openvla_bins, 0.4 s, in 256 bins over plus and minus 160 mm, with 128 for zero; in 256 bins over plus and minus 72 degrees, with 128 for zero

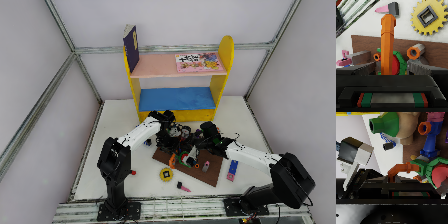R 67 178 803, -84 20 50, 46 76 47, 14. L 34 213 788, 44 78 45, -77 7 63, 45. Camera 877, -2 -65 -76

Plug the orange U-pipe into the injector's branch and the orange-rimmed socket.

128 128 128 128 128 128 0 128 127 128 128 128 128 126
